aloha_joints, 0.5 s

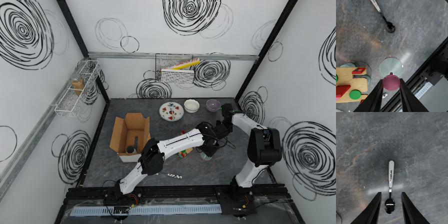R joints 0 102 70 -45 3 13, 373 -306 74, 25 -6 -97, -21 -98 1, 41. L joints -68 129 127 -71 -1 -19, 192 -160 147, 12 -26 -96, -75 -66 8, 34. Camera -138 82 884, 64 -3 -77, -2 -100 2
[-1.180, 2.251, 2.213, -1.242, -0.023, -0.334, 0.37, 0.003, 1.773, 1.230, -0.781, 0.049, 0.227, 0.45]

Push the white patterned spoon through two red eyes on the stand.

[-1.109, 2.200, 1.982, -1.159, -0.048, -0.223, 0.25, 0.003, 1.773, 1.231, -0.788, 0.050, 0.227, 0.44]
